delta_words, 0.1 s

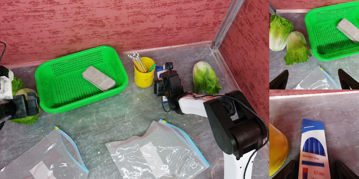R 146 737 497, -5 60 80, 100 0 7, 74. L -360 526 276, -10 77 63, 99 -1 16, 92. Camera 750, 0 85 53, 100 0 0

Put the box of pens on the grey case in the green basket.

R left 2 down 7 near 3 tipnear 1 ccw 2 close 41 L right 0 tipaway 0 open 1
